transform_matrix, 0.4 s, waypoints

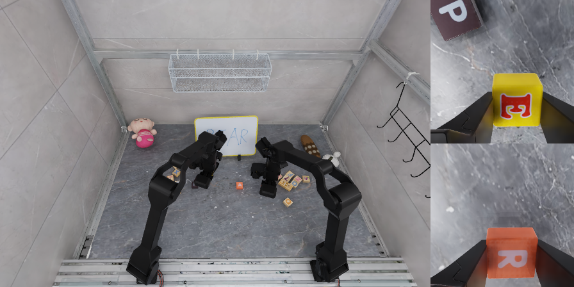R 324 -164 45, -3 -2 -100, 95 -32 -2, 25. L 365 95 45, -4 2 -100, 93 -36 -4, 25. Camera -125 79 864, 64 -1 -76, -1 -100 1
right matrix: 0.319 0.947 -0.031 0.324 0.947 -0.320 -0.019 -0.164 -0.028 -0.023 -0.999 0.045; gripper: 0.025
left matrix: 0.365 0.930 -0.040 0.365 0.931 -0.365 0.016 0.095 0.000 -0.043 -0.999 0.045; gripper: 0.025

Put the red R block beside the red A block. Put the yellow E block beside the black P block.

right matrix: 0.186 0.982 -0.030 0.332 0.982 -0.187 -0.022 -0.153 -0.027 -0.026 -0.999 0.044; gripper: 0.000
left matrix: 0.221 0.975 -0.038 0.358 0.975 -0.220 0.013 0.079 0.004 -0.040 -0.999 0.045; gripper: 0.000
